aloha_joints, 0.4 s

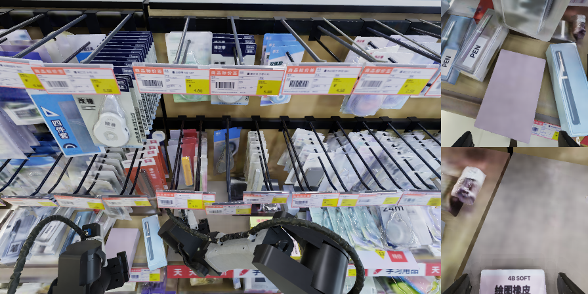R joints 57 103 48 6 32 31, 297 68 39, 74 18 -64, 25 -97 1, 75. L joints -3 19 27 -54 -10 -11, 171 253 118, 68 15 -72, 22 -98 0, 73. Camera -63 -7 737, 71 -4 -70, -4 -100 2
[-0.051, 0.333, 0.469, -0.950, -0.182, -0.193, 0.78, 0.997, 1.805, 0.838, 0.104, 0.556, 0.538, 0.81]

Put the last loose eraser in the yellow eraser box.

[-0.051, 0.333, 0.469, -0.950, -0.182, -0.193, 0.79, 0.987, 1.857, 0.866, 0.099, 0.528, 0.543, 0.82]
